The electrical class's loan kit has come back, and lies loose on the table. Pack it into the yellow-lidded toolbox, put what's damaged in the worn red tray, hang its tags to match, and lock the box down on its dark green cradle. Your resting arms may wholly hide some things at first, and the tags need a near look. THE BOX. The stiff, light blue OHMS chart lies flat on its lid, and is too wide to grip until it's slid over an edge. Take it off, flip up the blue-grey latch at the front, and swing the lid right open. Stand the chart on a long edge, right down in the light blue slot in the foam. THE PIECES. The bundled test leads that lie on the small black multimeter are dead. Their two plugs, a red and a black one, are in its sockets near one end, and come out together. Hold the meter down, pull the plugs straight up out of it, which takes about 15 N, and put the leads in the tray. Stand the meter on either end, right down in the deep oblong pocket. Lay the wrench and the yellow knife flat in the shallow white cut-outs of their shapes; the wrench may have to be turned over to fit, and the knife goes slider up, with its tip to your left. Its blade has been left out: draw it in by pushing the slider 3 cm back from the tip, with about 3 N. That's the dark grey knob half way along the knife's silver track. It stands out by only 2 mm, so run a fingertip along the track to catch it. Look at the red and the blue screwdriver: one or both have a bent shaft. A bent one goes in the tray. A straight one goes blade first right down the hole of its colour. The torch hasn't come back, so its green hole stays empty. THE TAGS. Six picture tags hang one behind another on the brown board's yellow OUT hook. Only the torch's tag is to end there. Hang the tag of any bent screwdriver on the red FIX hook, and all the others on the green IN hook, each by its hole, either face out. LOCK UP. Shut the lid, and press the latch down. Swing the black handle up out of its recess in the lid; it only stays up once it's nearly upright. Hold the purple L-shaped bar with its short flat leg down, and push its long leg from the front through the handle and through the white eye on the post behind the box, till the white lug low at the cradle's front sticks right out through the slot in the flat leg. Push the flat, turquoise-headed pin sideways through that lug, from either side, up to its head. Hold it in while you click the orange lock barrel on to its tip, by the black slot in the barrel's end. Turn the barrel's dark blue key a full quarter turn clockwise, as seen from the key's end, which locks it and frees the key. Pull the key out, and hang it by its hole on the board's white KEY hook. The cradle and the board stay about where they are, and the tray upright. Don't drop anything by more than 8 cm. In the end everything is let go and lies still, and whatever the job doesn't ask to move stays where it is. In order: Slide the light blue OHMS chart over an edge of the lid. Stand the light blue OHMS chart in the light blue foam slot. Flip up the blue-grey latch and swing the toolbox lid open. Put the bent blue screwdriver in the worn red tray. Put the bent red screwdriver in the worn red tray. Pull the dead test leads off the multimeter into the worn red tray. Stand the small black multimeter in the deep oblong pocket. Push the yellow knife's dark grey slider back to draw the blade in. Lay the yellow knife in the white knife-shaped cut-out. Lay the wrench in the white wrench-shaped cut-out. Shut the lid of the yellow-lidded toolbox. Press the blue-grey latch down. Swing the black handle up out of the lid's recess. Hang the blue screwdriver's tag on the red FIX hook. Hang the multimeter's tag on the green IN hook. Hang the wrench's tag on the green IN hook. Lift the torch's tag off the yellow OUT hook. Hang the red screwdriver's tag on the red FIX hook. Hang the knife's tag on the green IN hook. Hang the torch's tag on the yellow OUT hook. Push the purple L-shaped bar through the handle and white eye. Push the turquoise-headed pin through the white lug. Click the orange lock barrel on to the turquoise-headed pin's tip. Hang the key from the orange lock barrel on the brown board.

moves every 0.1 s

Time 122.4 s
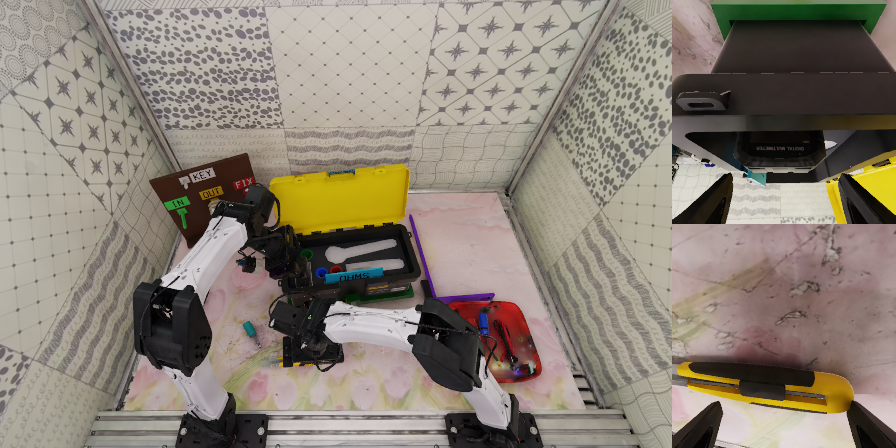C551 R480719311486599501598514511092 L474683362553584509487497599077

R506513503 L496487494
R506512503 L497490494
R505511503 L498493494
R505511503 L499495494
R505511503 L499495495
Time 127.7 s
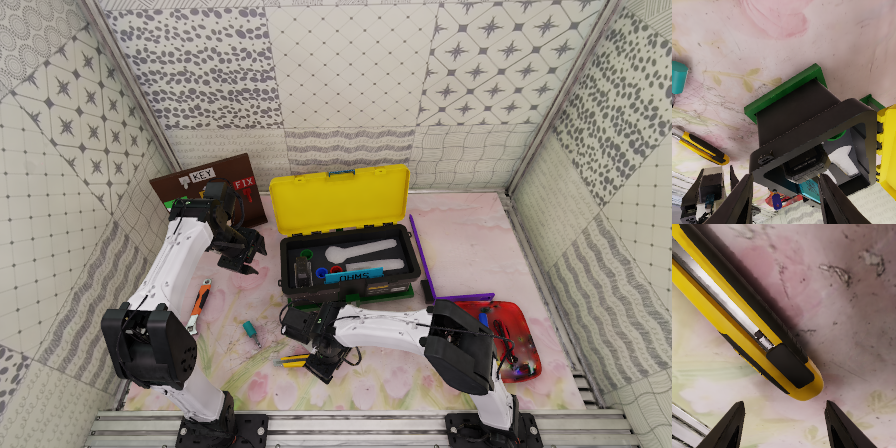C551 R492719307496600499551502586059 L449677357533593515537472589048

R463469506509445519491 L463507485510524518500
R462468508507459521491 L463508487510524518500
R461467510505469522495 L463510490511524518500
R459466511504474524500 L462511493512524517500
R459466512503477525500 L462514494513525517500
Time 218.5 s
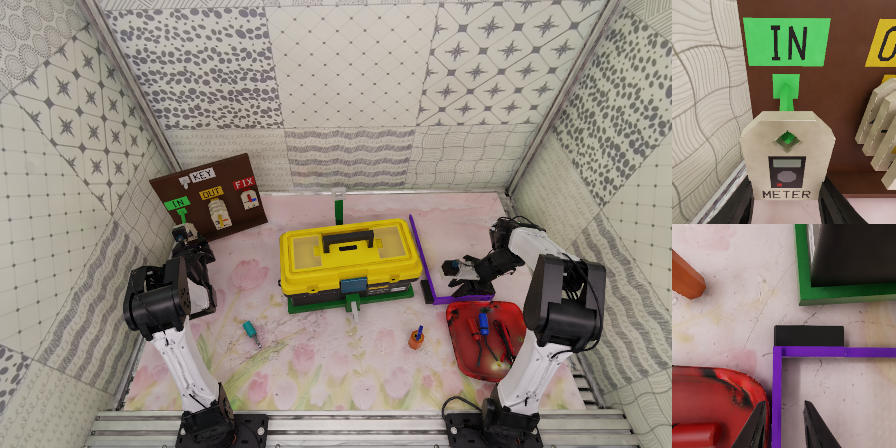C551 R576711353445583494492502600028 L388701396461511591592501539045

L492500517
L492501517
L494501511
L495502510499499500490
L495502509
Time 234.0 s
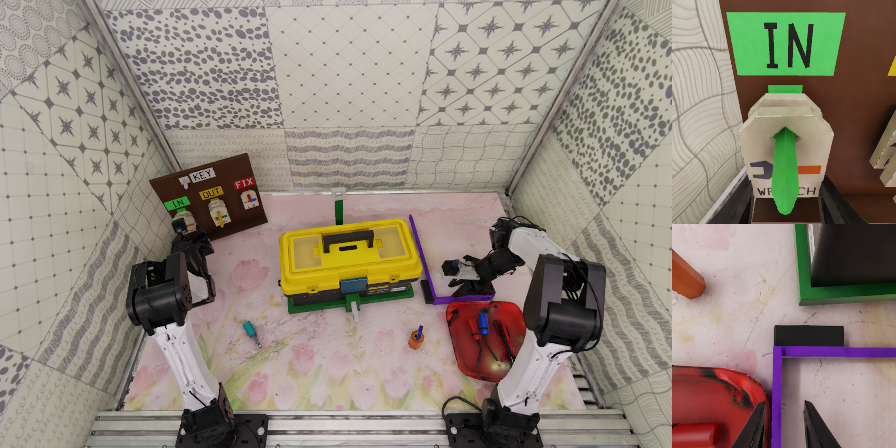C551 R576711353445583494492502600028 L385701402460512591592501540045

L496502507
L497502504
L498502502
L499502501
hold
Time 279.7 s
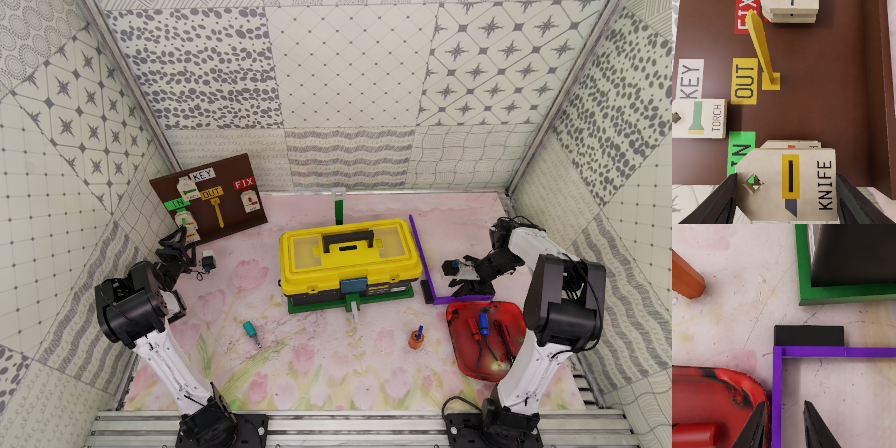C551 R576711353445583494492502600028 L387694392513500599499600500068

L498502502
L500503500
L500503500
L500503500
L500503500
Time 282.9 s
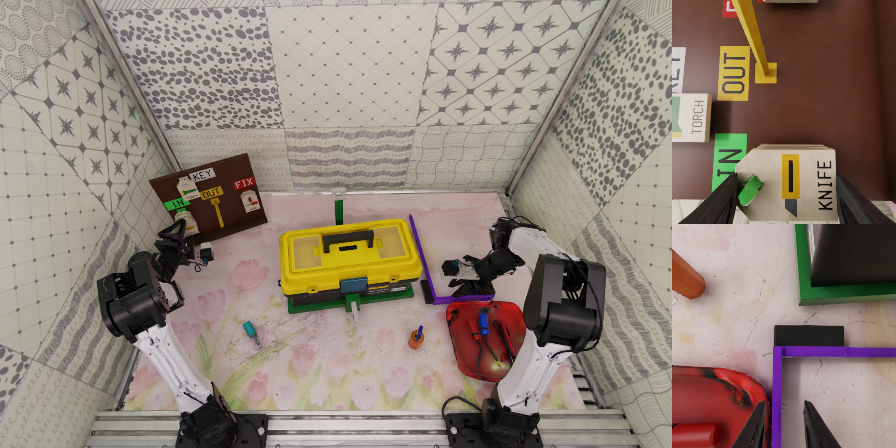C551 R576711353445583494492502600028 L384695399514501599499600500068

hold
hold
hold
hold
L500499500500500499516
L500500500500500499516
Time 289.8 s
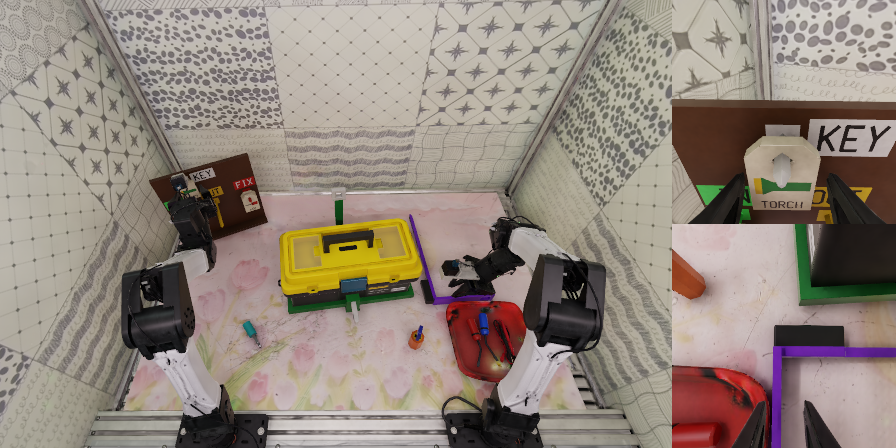C551 R576711353445583494492502600028 L395668411461507592592500539060

L497521503494500499500
L497521503494500499500
L497520503494500499500
L497518503495500499500
L499512502497500499500
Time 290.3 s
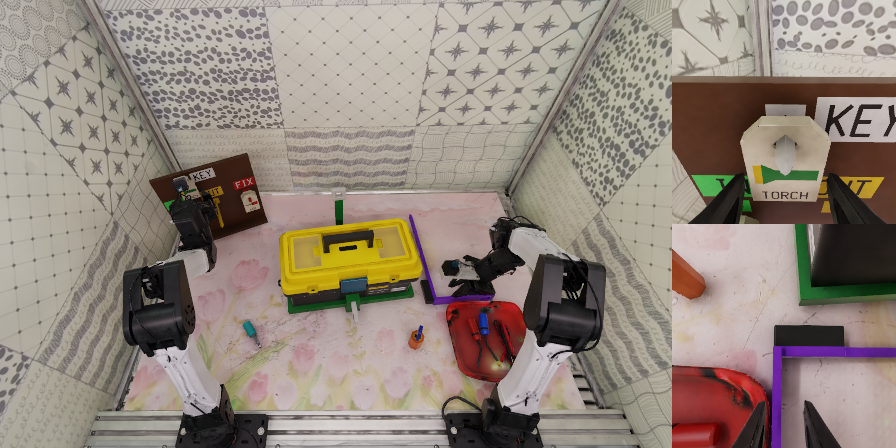C551 R576711353445583494492502600028 L394673412460512591592501540060

L500504501
hold
L501497501
L501497500
L500498500
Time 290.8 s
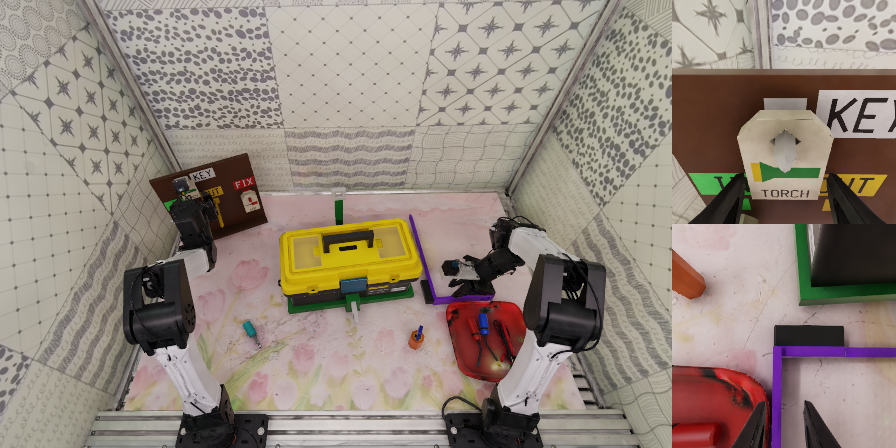C551 R576711353445583494492502600028 L394674412460512591592502540060

hold
L500499500500500500460
L500499500500500500460
L500499500500500500460
L500499500500500500460
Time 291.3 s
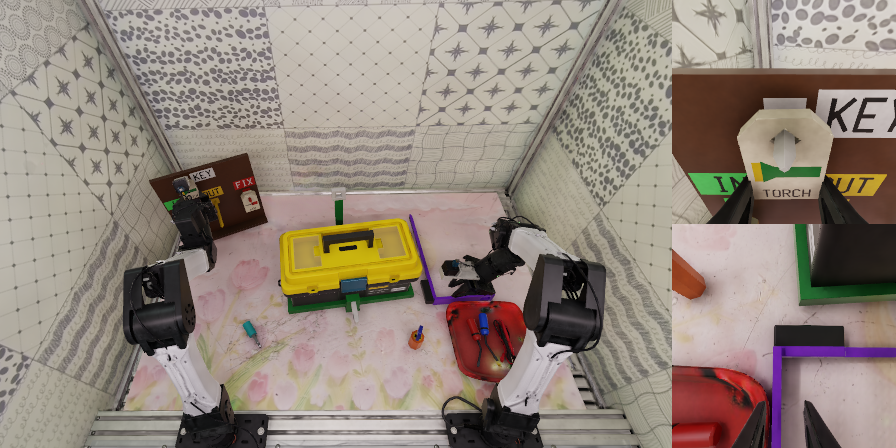C551 R576711353445583494492502600028 L394674412461512591592502540045

L501499500500500500460
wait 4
L504499491
L509500481
L514501469
L516501459
L523501460
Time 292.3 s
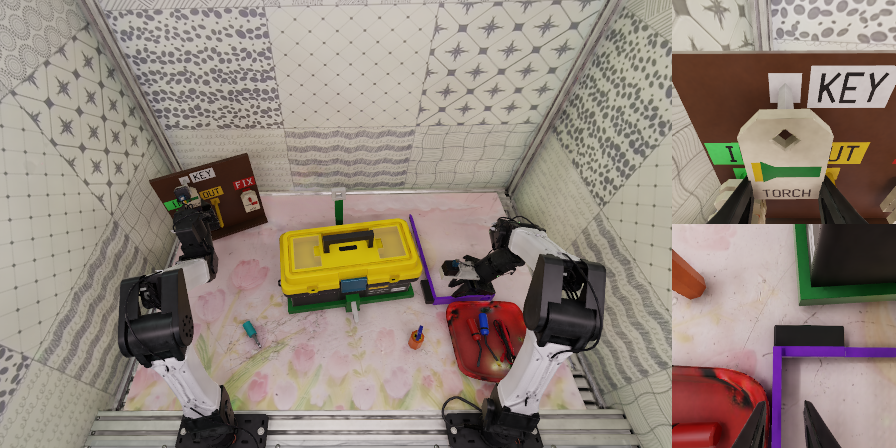C551 R576711353445583494492502600028 L398676404462515591592502539045

L529496463
L527489472504498501490
L527492473505498501490
L526498473505496501490
L522503475504496500490
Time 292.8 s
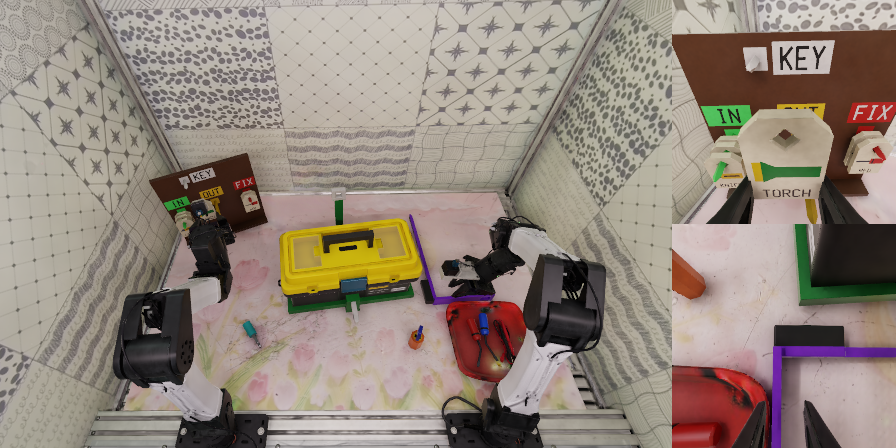C551 R576711353445583494492502600028 L411678394463516592593503537045

L517513480504496500490
L509519484505496500490
L505523486505496500490
L505533488504496500490
L507536490504497500490
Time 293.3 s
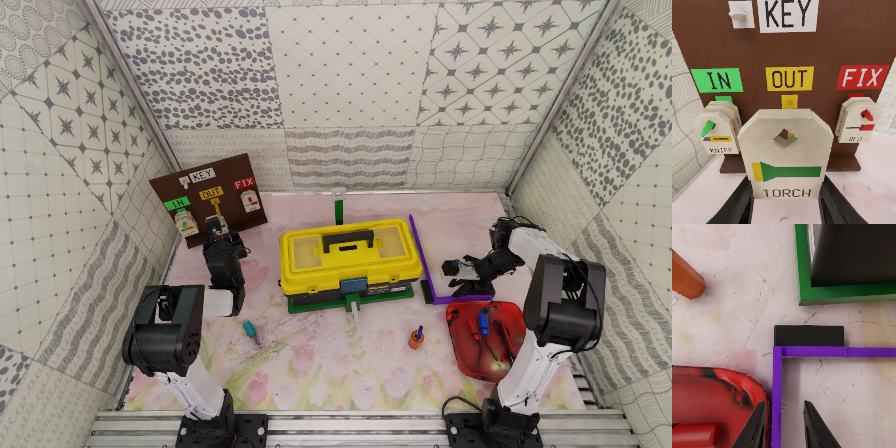C551 R576711353445583494492502600028 L416689389462516591592504538045

L507533490505498500490
L503519491505498500490
L501511494506498500490
L500507498507498500490
L500513499505498500490
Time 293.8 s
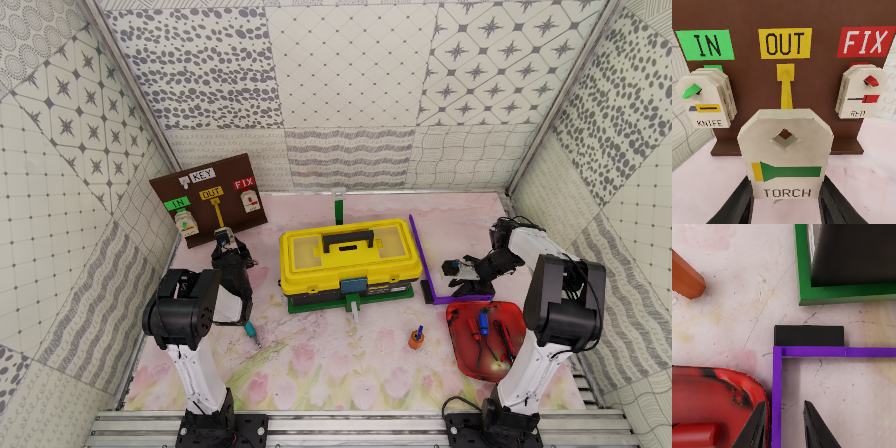C551 R576711353445583494492502600028 L418700388461515591592504539045

L501513498503498500490
L498503502504498500490
L497495505505499500490
L495494507504499500490
L496496506
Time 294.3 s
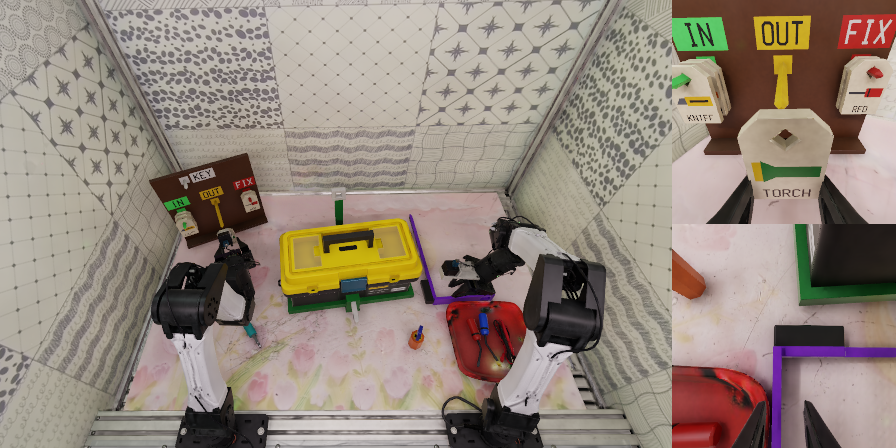C551 R576711353445583494492502600028 L418701391461512591592503539045

L495499505
L494502505
L495505504
L497507502
L499508500
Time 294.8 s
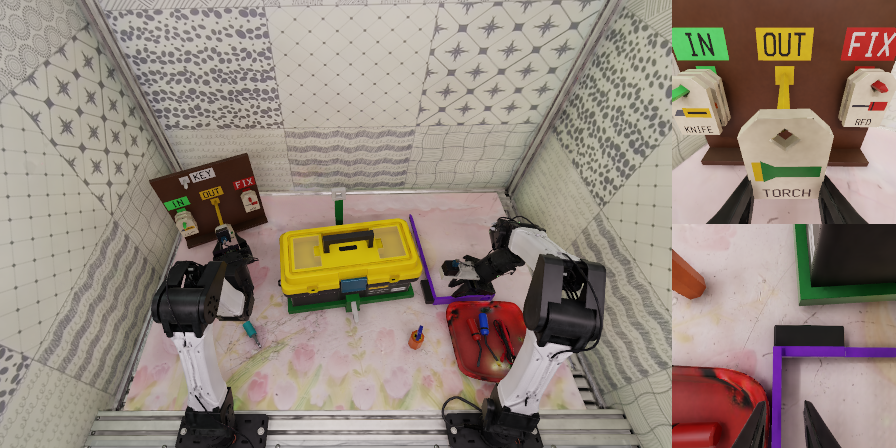C551 R576711353445583494492502600028 L417700393460510591592502540045

L499507498
L499506498
L499506498
L499506498
L499506498
L499504498
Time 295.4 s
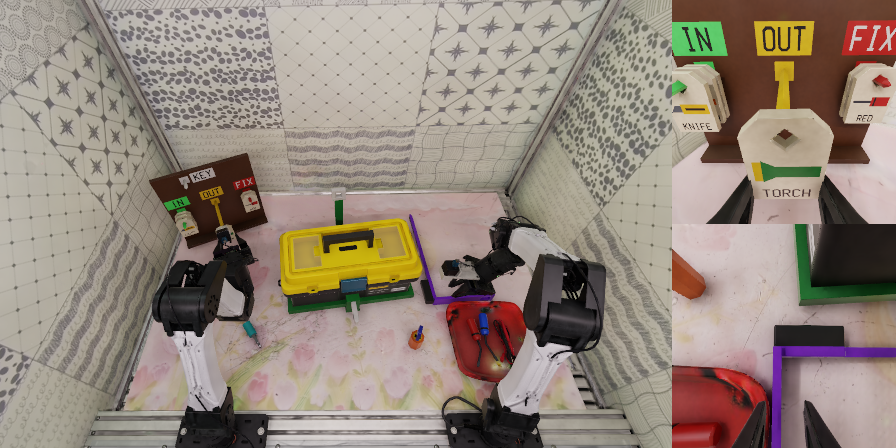C551 R576711353445583494492502600028 L416701393460511591592502540045

L499502498
L499502498
L500502498
L500501498
L500501498
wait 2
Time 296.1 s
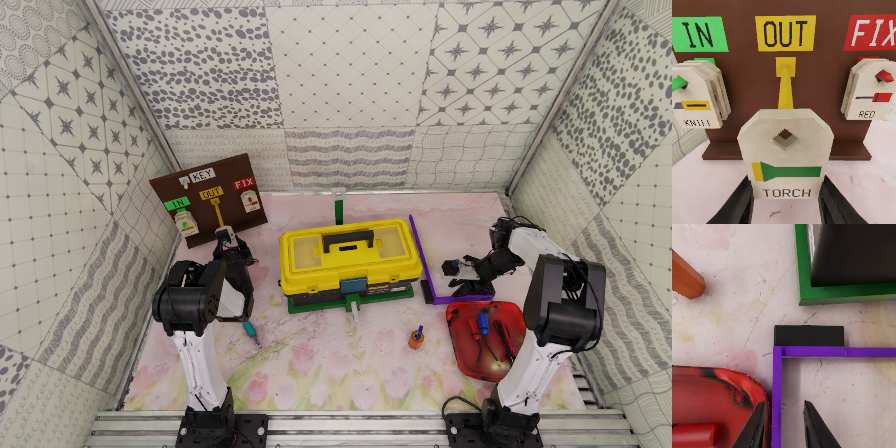C551 R576711353445583494492502600028 L416702393460512591592503540045

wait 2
L499499503
L498499506
L497499508
L497498509
L498497508
L500498506
L500500504
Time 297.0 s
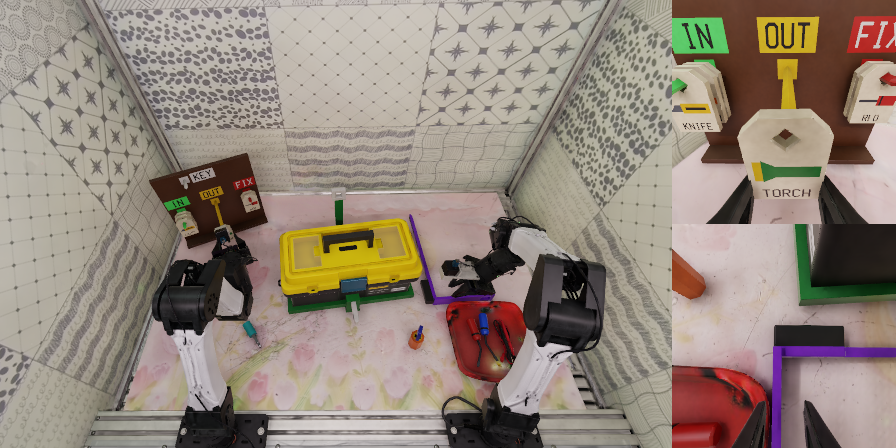C551 R576711353445583494492502600028 L415702394460512591592502540045

L500500504
L500500504
L500500503
hold
hold
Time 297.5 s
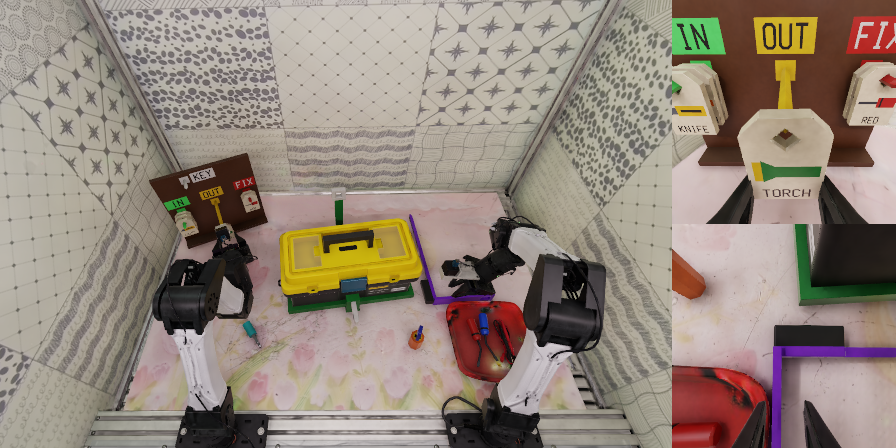C551 R576711353445583494492502600028 L415702395460512591592502540045

hold
L499500502
L498499505
L498499505
L499500503
hold
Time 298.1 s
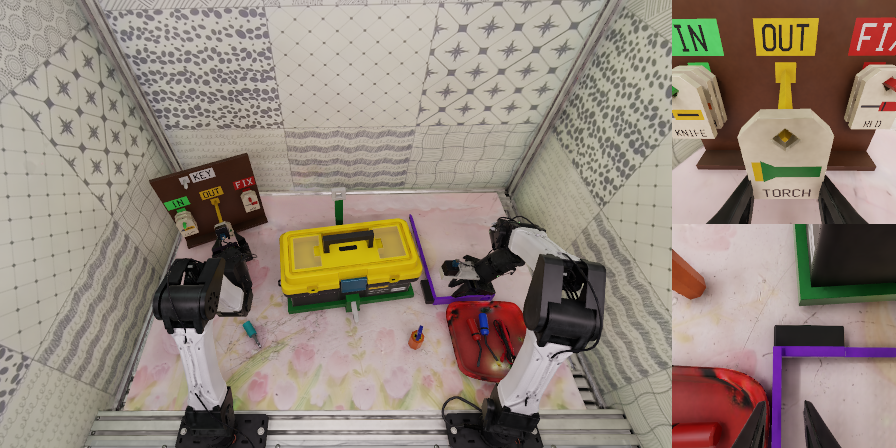C551 R576711353445583494492502600028 L415702396460512591592502540045

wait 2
L498501505
L496501510
L496501509
L497501508
L497501507499501499490
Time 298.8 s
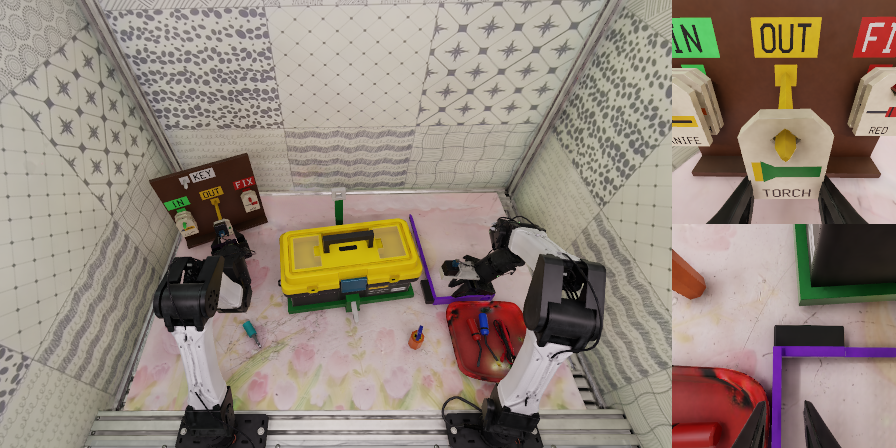C551 R576711353445583494492502600028 L413702399460511591592502540045

L497501509
L496501509
L497501509
L497501508
L497501507
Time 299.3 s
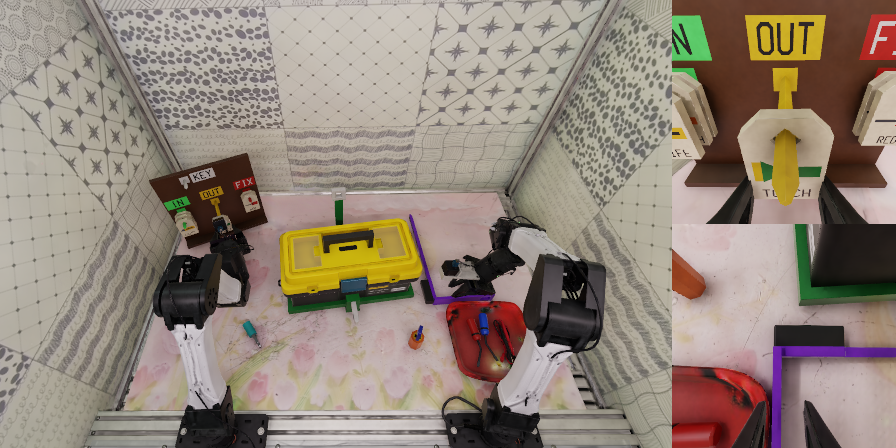C551 R576711353445583494492502600028 L412702403461512591592502539045

L499501504
L500501502
hold
hold
R494510496 L500501501500500499514
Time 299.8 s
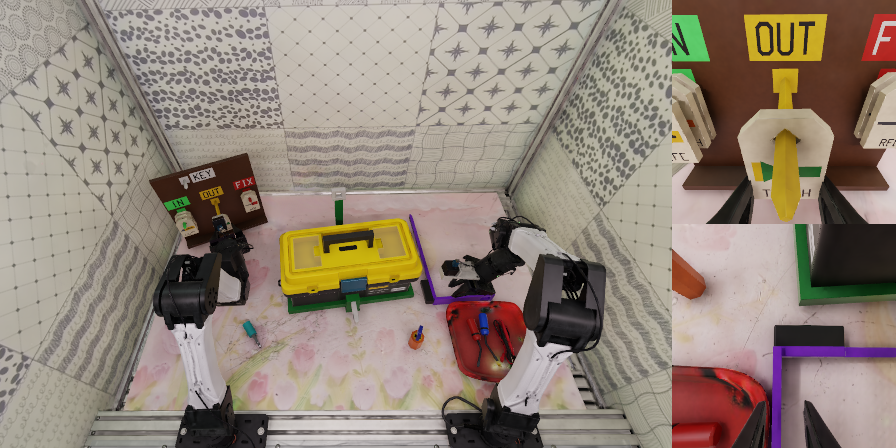C551 R576711353445583494492502600028 L412702403461512591592502539045

R490518494 L500501501500500499513
R490519494 L500501500500500499512
R490516499 L503500493
R491513504503501499500 L505500488
R491513503503502500500 L507499484
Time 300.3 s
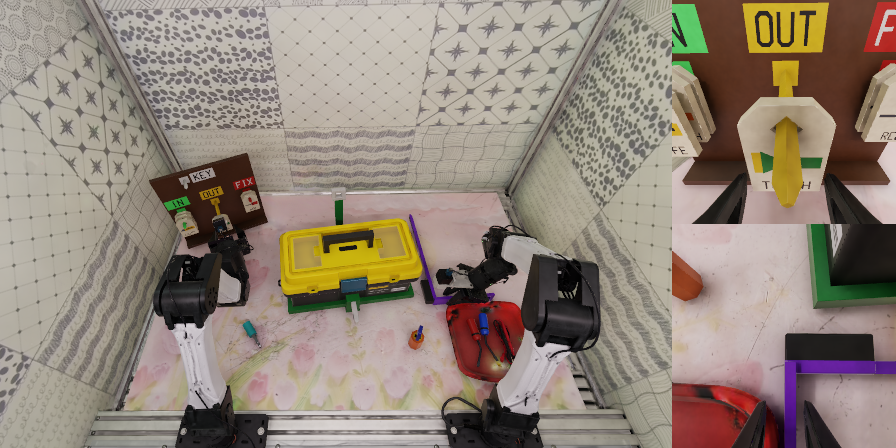C551 R573718350446584492492504600028 L412704402461515591592503539057

R493509503 L505495487
R496505504 L505488489504499500500
R498503504 L505482490506499500500
R499503503 L505482488506499500500
R499502502 L505480488506499500500
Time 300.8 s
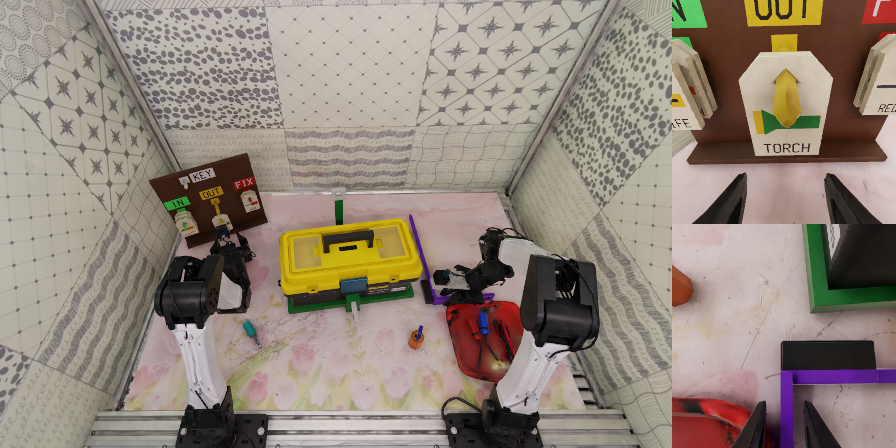C551 R571719350444583494494502600028 L413707398462517591592504538057

R500502501 L504479488506499500500
L504479489506498500500
L503480492506498500500
L502481494506498500500
L501482495506498500500
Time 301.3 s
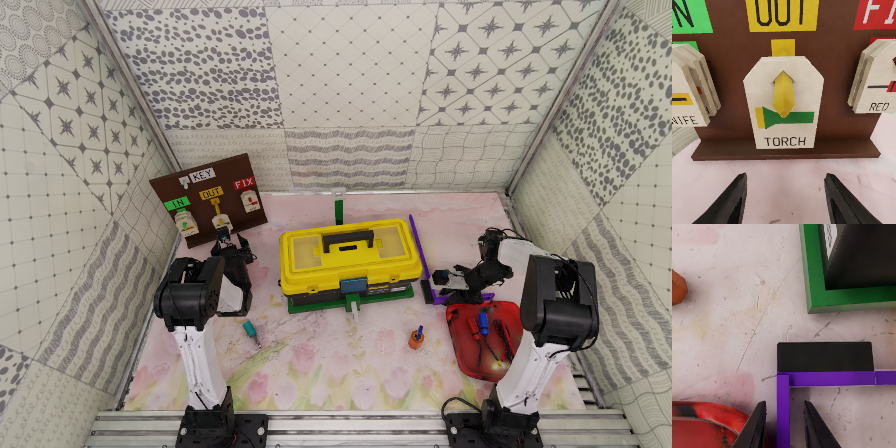C551 R571719351444583495494501600028 L415706396462517591592503538057

L500483495505499500500
L500483496505499500500
L501483496505499500500
L500484497505499500500
L500490498503499500500
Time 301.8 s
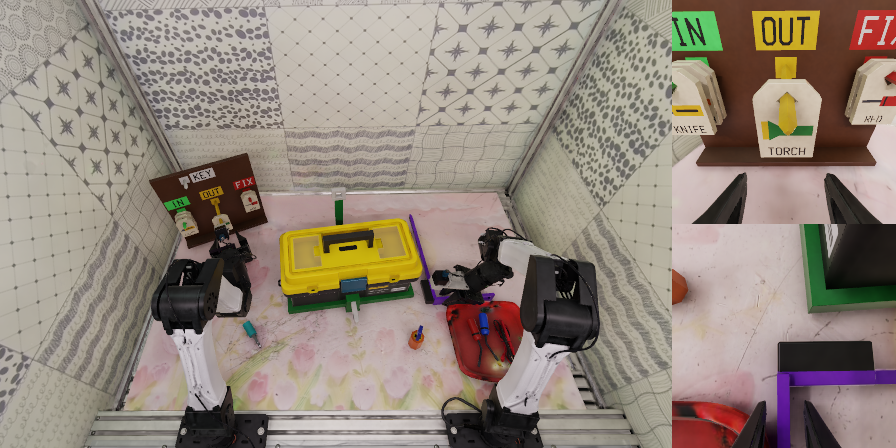C551 R571719351445583496494501600028 L415702396461513591592502539057

L500497499
hold
hold
hold
hold
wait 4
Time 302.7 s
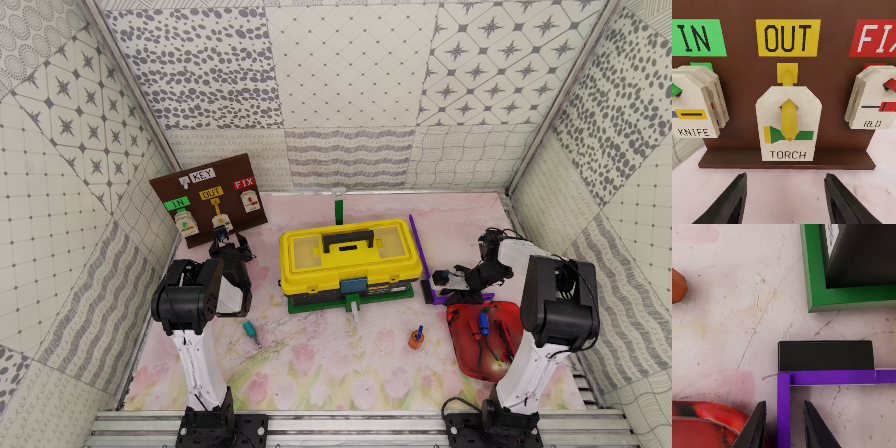C551 R571719351445583496494501600028 L415701395460512591592501540057

R500500499499499500472
R500500499499499500472
R499499501500500501490
R498499502500500501494
R498499503501500501493
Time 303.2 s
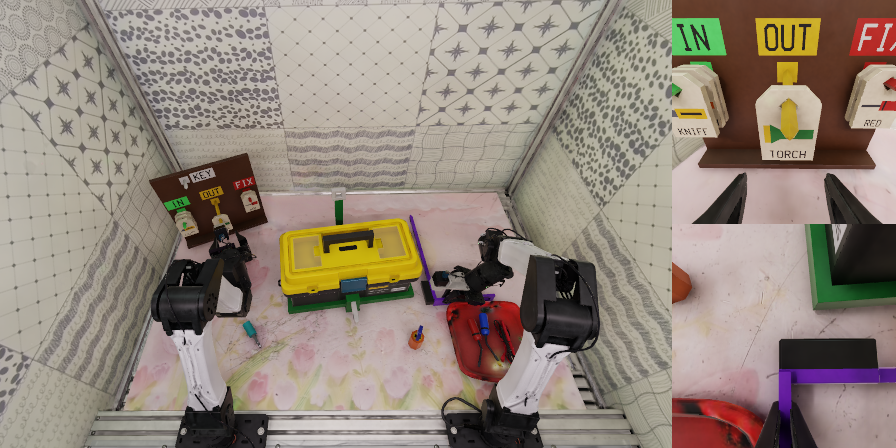C551 R572720350446584494494503600008 L415701395460512591592502540057

R498499503501500501493
R498499503
R498499503
R498499503
R498499503
R499499503
R499499503
R499499503
R499499503
R499499503
R499499503
R499499502
R499499502
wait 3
R502498506
R505497510
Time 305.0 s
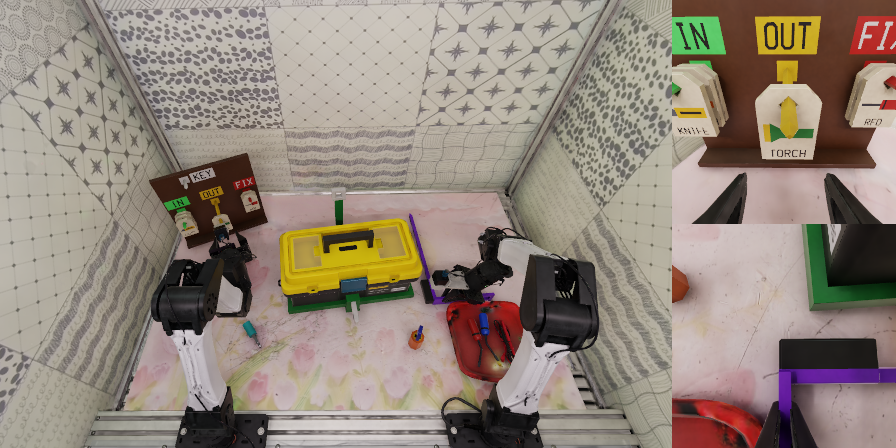C551 R572719352446584495493502600008 L415702395460513591592502540057

R513497512
R520497509499502500493
R528499505498503500493
R533500503497504500493
R534500502498503500493
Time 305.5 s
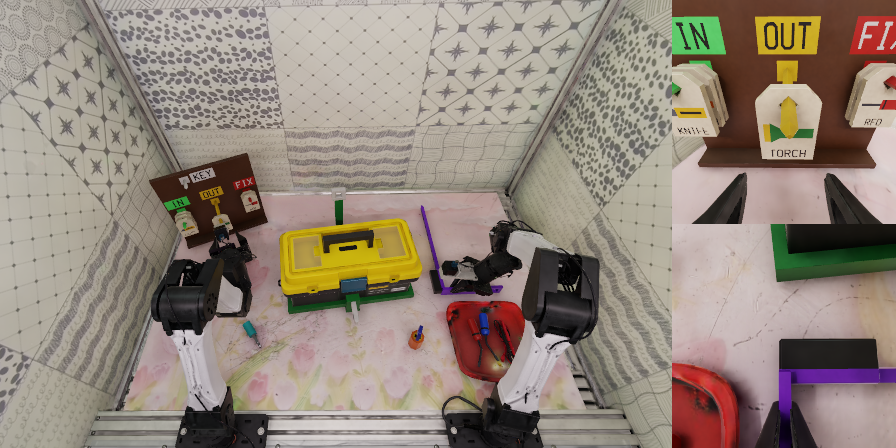C551 R580719358445584499499500600008 L415702395460513591592502540057

R534500502498503500493
R532500500498502499493
R528500499497502499493
R523500497497501499493
R515500494496499499493
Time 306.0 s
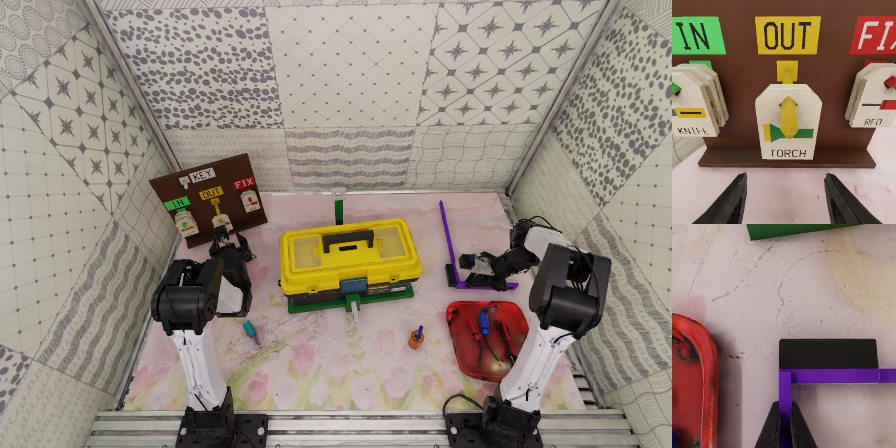C551 R591719362445584503505499600008 L415702395460513591592502540057

R513501493496499499493
R513501492496499499493
R514501493497500499493
R515501493497500499493
R514501493497500498493
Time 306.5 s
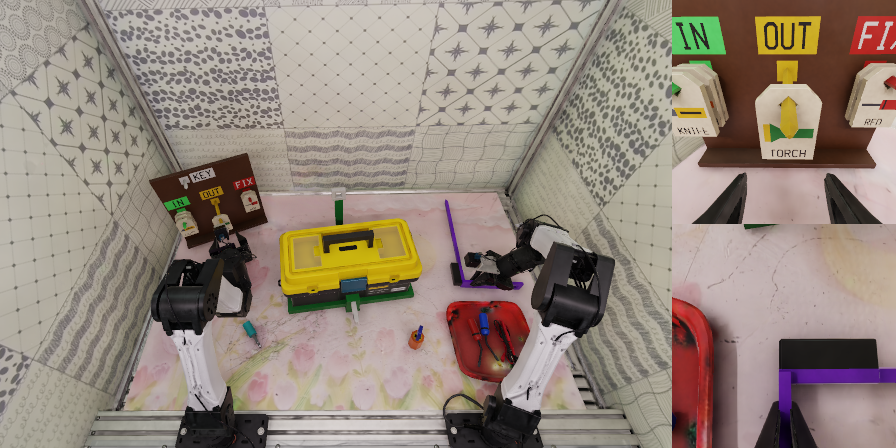C551 R595719363445583504506500600008 L415702395460513591592502540057

R513501494497500498493
R512501493496500498493
R510502492496499498493
R508502491496499499493
R506502490496498499493
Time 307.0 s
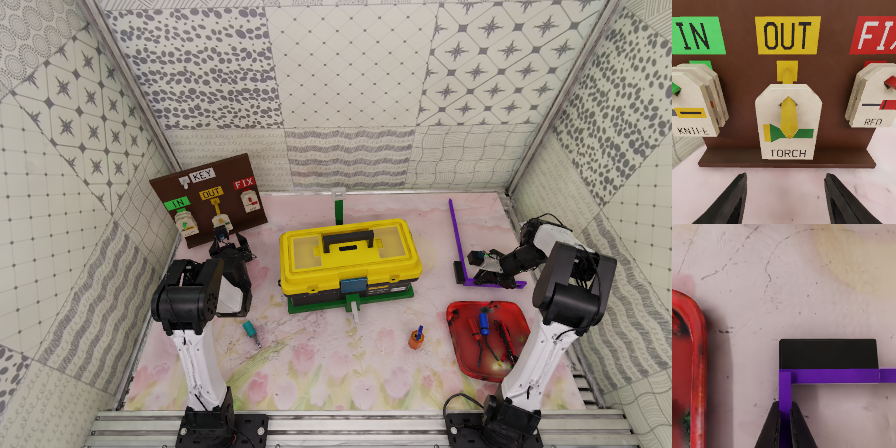C551 R597719364445583504507500600008 L415702395460513591592502540057

R505502490496498499493
R505501490497499498493
R505501490497499498493
R504501491497499498493
R502500492
